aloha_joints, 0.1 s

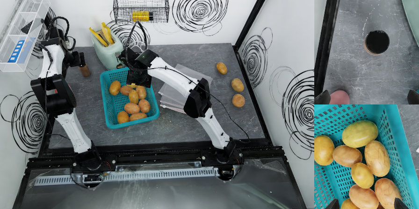R joints 49 134 138 -75 7 57, 350 87 160, 30 16 -94, -11 -97 -20, 68. L joints 13 117 109 -57 0 2, 479 423 168, 41 9 -91, 20 -98 0, 91. Camera -198 27 901, 49 -3 -87, -5 -100 1
[0.234, 2.041, 1.905, -1.000, 0.007, 0.034, 1.00, 0.855, 2.345, 2.406, -1.313, 0.122, 1.003, 0.75]

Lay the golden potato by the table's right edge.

[0.234, 2.041, 1.905, -1.000, 0.007, 0.034, 1.00, 0.876, 2.406, 2.497, -1.364, 0.160, 1.043, 0.75]
